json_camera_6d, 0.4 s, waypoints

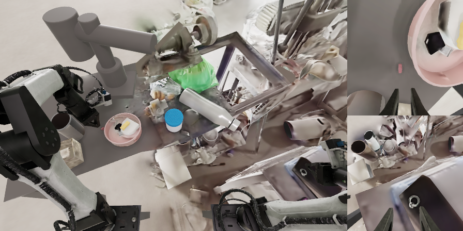R 518 188 571, 0 -1 100, 100 -3 0, 36. L -319 34 637, 15 59 80, 76 44 -47, 17. Camera 623, -1 -53 -85
{"right": {"position": [0.518, 0.188, 0.571], "rotation": [-0.029, -1.000, -0.009, 1.000, -0.029, 0.000], "gripper": 0.036}, "left": {"position": [-0.319, 0.034, 0.637], "rotation": [0.627, -0.681, 0.378, 0.763, 0.441, -0.473], "gripper": 0.017}}

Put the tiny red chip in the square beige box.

{"right": {"position": [0.518, 0.188, 0.571], "rotation": [-0.028, -1.000, -0.008, 1.000, -0.028, 0.001], "gripper": 0.036}, "left": {"position": [-0.317, 0.042, 0.660], "rotation": [0.625, -0.687, 0.371, 0.761, 0.427, -0.489], "gripper": 0.017}}
